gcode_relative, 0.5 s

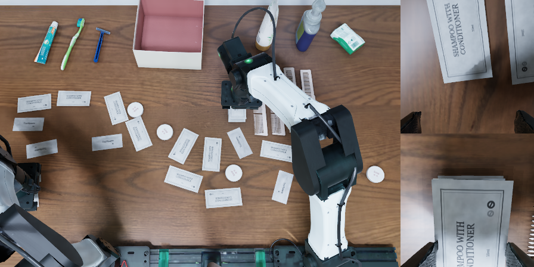R 415 -78 35, 16 -1 -99, -2 -100 0, 46. L 159 441 63, -6 15 -99, 100 8 -5, 62. Camera 30 35 891, 32 -1 -95, 0 -100 1

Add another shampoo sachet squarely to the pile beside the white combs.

T1 G91 G1 X0.1 Y0.3 Z0.4 A0.0 B0.0 C0.0 S40.0
T2 G91 G1 X-11.2 Y25.4 Z-7.8 A0.0 B0.0 C4.6 S62.3
